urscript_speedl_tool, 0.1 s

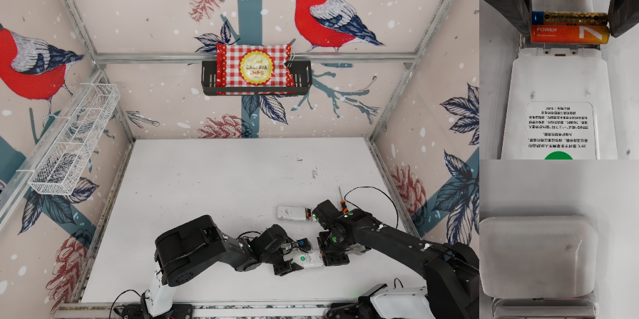R 288 853 295, 0 100 0, 9 0 -100, 44. L 195 868 292, 79 60 7, 9 -1 -100, 54. Camera 885, 0 77 64, 100 0 0

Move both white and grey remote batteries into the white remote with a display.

speedl(in_tool([0.000, -0.002, 0.004, 0.00, 0.00, 0.00]), a=5) # right
rq_move(147) # right
speedl(in_tool([0.000, 0.000, 0.000, 0.00, 0.00, 0.00]), a=5) # left
rq_move(140) # left
